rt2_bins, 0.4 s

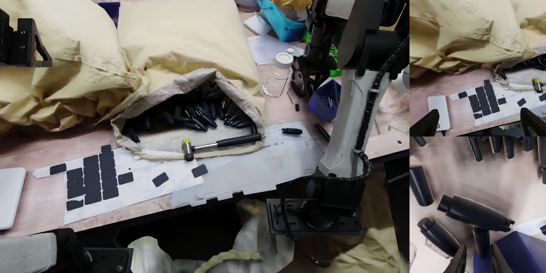R 368 -422 28, -22 -7 -97, -30 -94 14, 29. L 280 253 307, 48 -9 -87, -18 -98 0, 94. Camera -83 16 553, 53 -12 -84, -20 -98 1

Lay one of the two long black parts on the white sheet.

0 127 128 121 128 127 128 179 128 128 128 128 128 128 0
